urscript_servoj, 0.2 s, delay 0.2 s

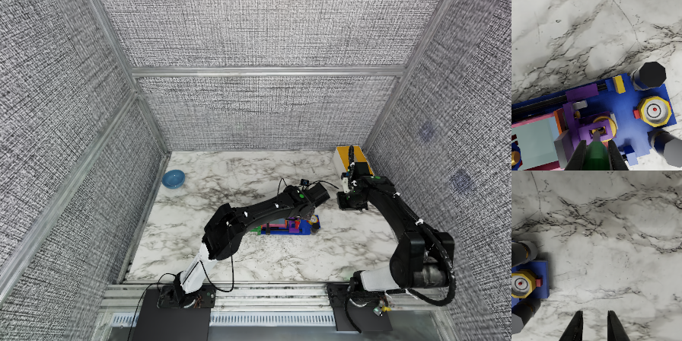R joints 0 83 64 -57 0 0, 302 -304 134, 26 0 -97, 0 -100 0, 20. L joints -61 127 112 -56 -19 -41, 293 -114 120, 45 -12 -89, -29 -96 -1, 17. Camera -138 52 897, 64 0 -77, 0 -100 -1
servoj([0.0078, 1.4475, 1.1226, -0.9865, 0.0019, -0.0002]) # right
rq_move(200) # right
servoj([-1.0677, 2.2102, 1.9585, -0.9696, -0.3402, -0.7135]) # left
rq_move(209) # left

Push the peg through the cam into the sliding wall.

rq_move(199) # right
servoj([-1.0676, 2.2038, 1.9606, -0.9546, -0.3362, -0.7109]) # left
rq_move(227) # left
